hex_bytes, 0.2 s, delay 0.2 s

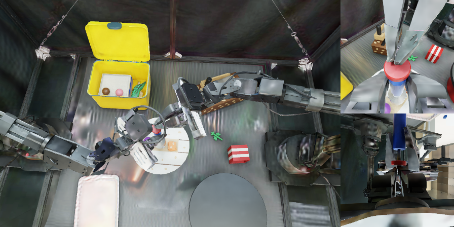R -34 566 197, -87 36 -32, 35 1 -94, 0. L -29 631 198, 68 53 51, 60 -1 -80, 22. Camera 871, 0 93 37, 100 0 0

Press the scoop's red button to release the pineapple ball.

843801819800800800FDF8027FF7FB800800800E60
